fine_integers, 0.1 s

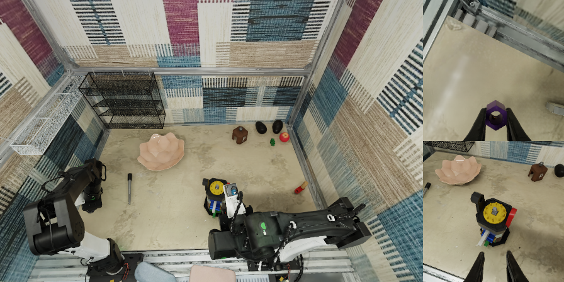R 121 -125 260, 80 22 -56, 26 -97 -2, 25. L 198 445 72, -21 40 -89, 90 44 -1, 21. Camera -132 -73 893, 64 -1 -77, -3 -100 -1
12117,-12549,25958,-26411,-3286,-13908,2525,19775,44509,7153,-14451,-23041,-3339,2128

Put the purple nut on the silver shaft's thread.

12117,-12548,25958,-26414,-3289,-13898,2566,23139,41895,7624,-18470,-20821,-2348,1000
